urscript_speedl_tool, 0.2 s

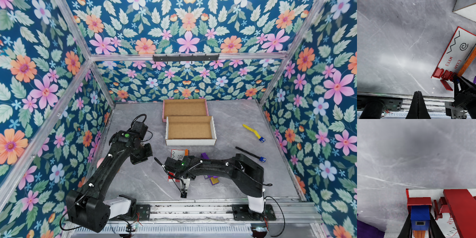R 24 884 287, 1 97 23, -100 -1 8, 21. L -175 749 325, 14 98 11, 95 -17 28, 0. Camera 910, -1 79 61, 100 2 0

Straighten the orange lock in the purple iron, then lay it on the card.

speedl(in_tool([-0.003, 0.003, -0.001, 0.00, -0.01, 0.00]), a=5) # right
rq_move(160) # right
speedl(in_tool([0.000, 0.000, 0.000, 0.00, 0.00, 0.00]), a=5) # left
rq_move(255) # left
